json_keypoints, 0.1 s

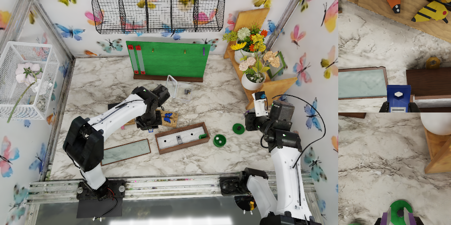R 259 -325 175, 70 6 -71, 8 -100 0, 31. L 245 92 97, -3 2 -100, 13 -99 -2, 19. Camera -91 16 901, 45 -1 -89, -3 -100 0
{"right": {"points": [175.2, -332.1, 260.1, 257.2, -299.6, 174.9, 261.4, -350.2, 174.8]}, "left": {"points": [248.8, 90.5, 217.0, 247.8, 73.0, 96.7, 242.7, 112.0, 97.5]}}

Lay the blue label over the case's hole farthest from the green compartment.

{"right": {"points": [175.1, -332.2, 260.0, 257.2, -300.4, 174.9, 261.4, -349.2, 174.7]}, "left": {"points": [218.9, 60.5, 237.6, 222.5, 40.9, 117.9, 215.1, 75.7, 117.3]}}
